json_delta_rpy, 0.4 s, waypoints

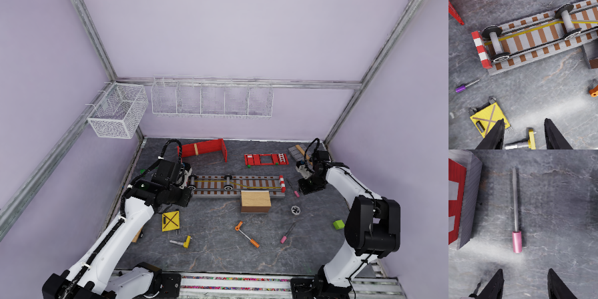R 380 -322 70, 19 4 -98, 30 -95 2, 43. L 276 202 189, 41 -22 -88, -30 -95 10, 39. Camera -51 50 859, 64 1 -77, 3 -100 1

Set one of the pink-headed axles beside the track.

{"right": {"position": {"x": -4.8, "y": 6.8, "z": -9.3}, "rotation": {"roll": 1.1, "pitch": 1.3, "yaw": 1.5}, "grip": 0.46}, "left": {"position": {"x": -10.6, "y": 19.3, "z": -19.3}, "rotation": {"roll": 4.4, "pitch": -3.9, "yaw": -2.8}, "grip": 0.44}}
